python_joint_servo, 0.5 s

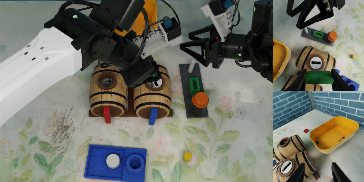R joints 7 103 65 3 -53 -15, 438 -123 172, 40 84 -36, 83 -50 -24, 47. L joints -37 109 98 -47 19 25, 348 -30 191, 20 -56 -80, -93 -37 4, 44. Camera 11 4 730, 46 0 -89, 0 -100 0
right.servo_j([0.116, 1.804, 1.137, 0.053, -0.916, -0.258])
right.gripper.move(0.047)
left.servo_j([-0.645, 1.907, 1.712, -0.828, 0.332, 0.429])
left.gripper.move(0.044)

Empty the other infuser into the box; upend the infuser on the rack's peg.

right.servo_j([0.114, 1.804, 1.136, 0.063, -0.924, -0.262])
right.gripper.move(0.048)
left.servo_j([-0.651, 1.907, 1.709, -0.796, 0.306, 0.425])
left.gripper.move(0.000)
